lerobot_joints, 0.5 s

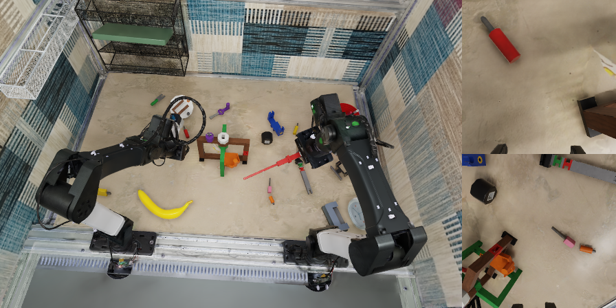R joints 14 69 76 -76 -5 76, 238 -226 230, 29 17 -94, -82 -45 -34, 14. L joints -21 85 41 -10 5 -10, 327 163 65, 51 -30 -81, -26 -95 19, 41. Camera -184 -28 946, 49 1 -87, 6 -100 2
{"right_j1.pos": 14.3, "right_j2.pos": 69.3, "right_j3.pos": 76.0, "right_j4.pos": -76.3, "right_j5.pos": -5.2, "right_j6.pos": 76.3, "right_grip.pos": 15, "left_j1.pos": -21.2, "left_j2.pos": 84.5, "left_j3.pos": 41.0, "left_j4.pos": -9.9, "left_j5.pos": 5.4, "left_j6.pos": -10.4, "left_grip.pos": 46}

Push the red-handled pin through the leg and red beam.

{"right_j1.pos": 1.1, "right_j2.pos": 75.7, "right_j3.pos": 81.3, "right_j4.pos": -78.8, "right_j5.pos": -3.0, "right_j6.pos": 82.6, "right_grip.pos": 0, "left_j1.pos": -25.6, "left_j2.pos": 92.9, "left_j3.pos": 42.3, "left_j4.pos": 2.5, "left_j5.pos": -11.7, "left_j6.pos": -15.9, "left_grip.pos": 46}
